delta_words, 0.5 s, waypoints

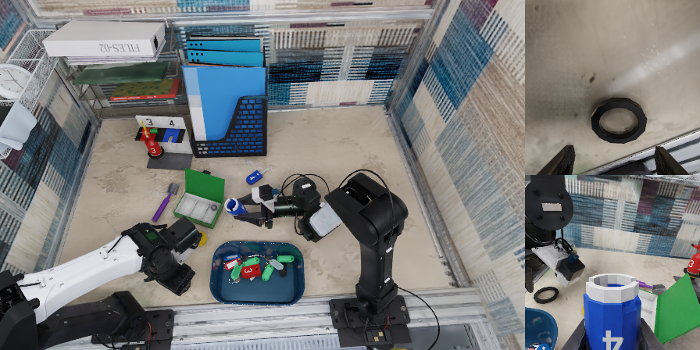R -67 752 398, -100 0 -6, -6 -12 99, 40. L -235 844 235, -1 100 -1, 87 0 -49, 67. Camera 889, 0 83 56, 100 0 0

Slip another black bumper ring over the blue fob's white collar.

R right 0 close 40 L right 7 down 30 away 3 tipaway 1 cw 2 tipright 1 open 1
